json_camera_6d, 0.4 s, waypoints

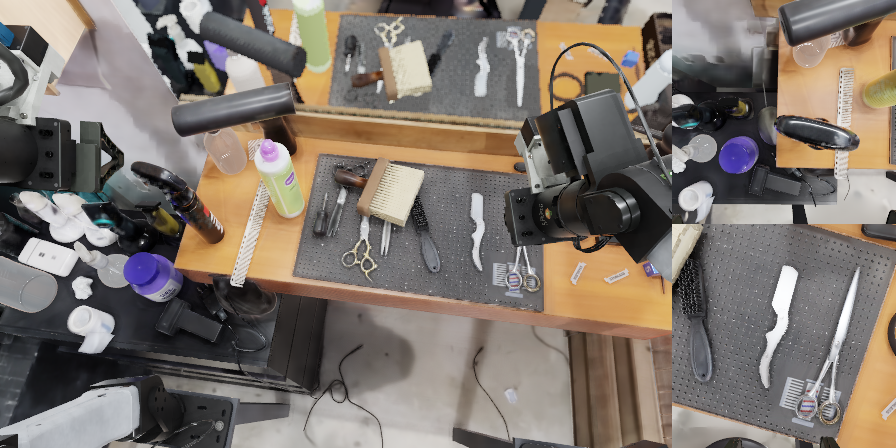R 251 -9 571, 1 5 100, 99 -14 -1, 37. L -291 -76 481, 11 -11 99, 99 8 -10, 92. Camera 714, -7 -39 -92
{"right": {"position": [0.251, -0.009, 0.571], "rotation": [-0.138, -0.989, 0.050, 0.990, -0.139, -0.007], "gripper": 0.037}, "left": {"position": [-0.291, -0.076, 0.481], "rotation": [0.070, -0.991, -0.117, 0.992, 0.081, -0.100], "gripper": 0.092}}

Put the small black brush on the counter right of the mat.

{"right": {"position": [0.154, 0.003, 0.680], "rotation": [-0.226, -0.962, 0.155, 0.974, -0.227, 0.012], "gripper": 0.036}, "left": {"position": [-0.291, -0.076, 0.481], "rotation": [0.070, -0.991, -0.117, 0.992, 0.081, -0.100], "gripper": 0.092}}
